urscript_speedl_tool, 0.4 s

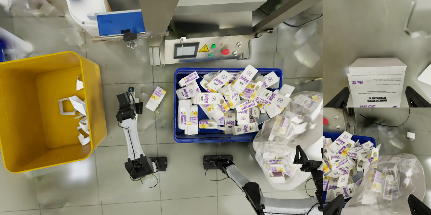R 681 648 -255, 17 64 75, 98 -20 -6, 95. L -113 1018 -96, 1 100 9, 100 -1 -7, 84. Camera 1063, 6 99 -11, 100 -6 0

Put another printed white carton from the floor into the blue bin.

speedl(in_tool([0.000, 0.000, 0.000, 0.00, 0.00, 0.00]), a=5) # right
rq_move(0) # right
speedl(in_tool([-0.001, 0.000, -0.001, 0.01, 0.02, 0.00]), a=5) # left
rq_move(81) # left
